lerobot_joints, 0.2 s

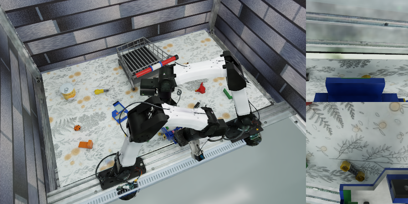R joints 65 115 98 -72 -9 55, 137 60 99, -14 9 -99, 17 -98 -12, 12. L joints -97 106 76 -74 -23 71, 33 21 72, 42 18 -89, -17 98 11, 48. Camera -344 303 955, 55 -22 -81, -38 -92 0
{"right_j1.pos": 65.5, "right_j2.pos": 114.8, "right_j3.pos": 97.9, "right_j4.pos": -71.7, "right_j5.pos": -8.9, "right_j6.pos": 55.1, "right_grip.pos": 13, "left_j1.pos": -97.3, "left_j2.pos": 106.0, "left_j3.pos": 75.5, "left_j4.pos": -73.8, "left_j5.pos": -23.5, "left_j6.pos": 71.3, "left_grip.pos": 51}

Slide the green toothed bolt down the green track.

{"right_j1.pos": 65.3, "right_j2.pos": 115.4, "right_j3.pos": 96.1, "right_j4.pos": -68.8, "right_j5.pos": -9.5, "right_j6.pos": 55.1, "right_grip.pos": 7, "left_j1.pos": -97.3, "left_j2.pos": 106.0, "left_j3.pos": 75.5, "left_j4.pos": -73.7, "left_j5.pos": -23.5, "left_j6.pos": 71.3, "left_grip.pos": 40}
